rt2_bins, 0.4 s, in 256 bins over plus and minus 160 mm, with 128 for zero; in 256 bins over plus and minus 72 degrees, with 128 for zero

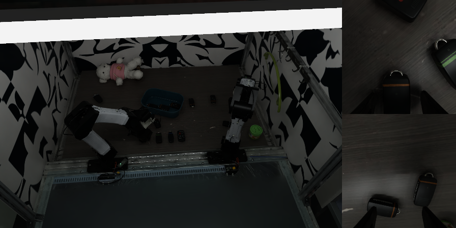R 248 -400 70, 14 2 -99, -10 -99 -3, 60. L 154 119 18, 25 -21 -95, -63 -77 0, 60. Camera -668 36 1138, 65 -5 -75, -8 -100 0

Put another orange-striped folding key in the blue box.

0 119 115 125 129 130 120 89 128 128 128 128 128 128 88
